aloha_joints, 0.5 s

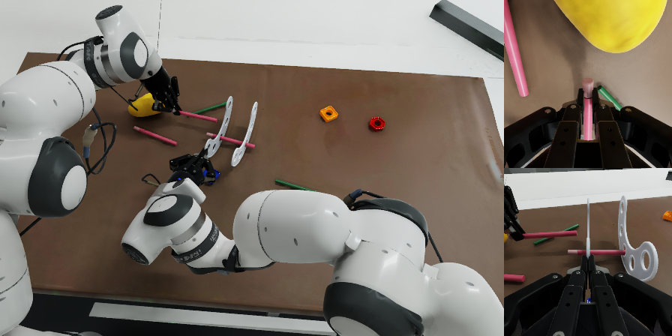R joints 51 42 17 -90 -90 102 128, 512 147 94, 91 -26 -31, -27 -96 1, 4. L joints -13 36 3 -86 -23 117 -74, 688 257 47, -6 -30 -95, 98 -22 1, 11. Camera 14 -5 929, 48 2 -87, 6 -100 1
[-0.225, 0.620, 0.057, -1.494, -0.393, 2.051, -1.287, 0.13, 0.888, 0.728, 0.292, -1.568, -1.569, 1.776, 2.233, 0.05]

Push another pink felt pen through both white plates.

[-0.242, 0.638, 0.059, -1.474, -0.390, 2.052, -1.321, 0.00, 0.888, 0.728, 0.292, -1.568, -1.569, 1.776, 2.233, 0.00]
